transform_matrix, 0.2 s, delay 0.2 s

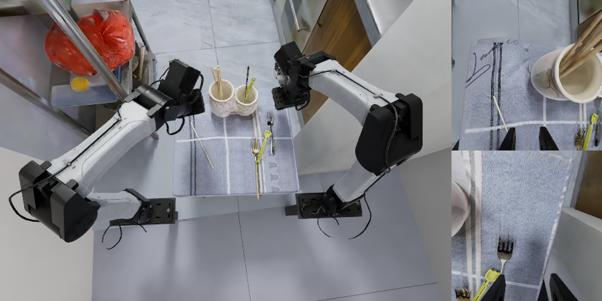R 337 -174 90, 12 1 -99, 20 -98 1, 43. L 307 123 172, 49 -19 -85, 6 -97 25, 23. Camera -43 43 804, 30 -2 -96, -4 -100 1
right matrix: 0.971 0.204 0.125 0.337 0.204 -0.979 0.011 -0.174 0.124 0.015 -0.992 0.090; gripper: 0.043
left matrix: 0.871 0.059 0.487 0.307 0.174 -0.965 -0.195 0.123 0.459 0.255 -0.851 0.172; gripper: 0.023

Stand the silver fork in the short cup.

right matrix: 0.968 0.000 0.252 0.310 0.000 -1.000 -0.002 -0.142 0.252 0.001 -0.968 0.049; gripper: 0.044
left matrix: 0.927 0.374 0.029 0.289 0.374 -0.928 -0.002 0.145 0.026 0.013 -1.000 0.074; gripper: 0.024
